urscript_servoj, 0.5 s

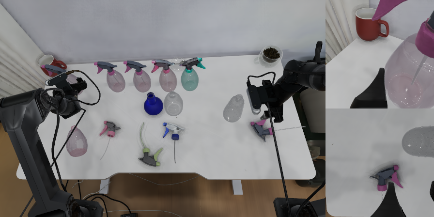R joints -2 110 -60 10 43 -101, 336 -282 175, 3 11 -99, 100 6 4, 50. L joints 17 143 -71 -15 -42 2, 534 486 118, 81 38 -45, 46 -89 7, 75. Camera 2 -1 850, 47 9 -88, 0 -100 -10
servoj([-0.0272, 1.9203, -1.0536, 0.1800, 0.7447, -1.7592]) # right
rq_move(128) # right
servoj([0.2898, 2.4888, -1.2470, -0.2573, -0.7327, 0.0293]) # left
rq_move(63) # left

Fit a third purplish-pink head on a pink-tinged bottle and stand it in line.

servoj([-0.0133, 1.9580, -0.9561, -0.0624, 0.5872, -1.5739]) # right
servoj([0.3053, 2.6760, -1.6129, -0.5924, -0.5850, 0.3139]) # left
rq_move(165) # left
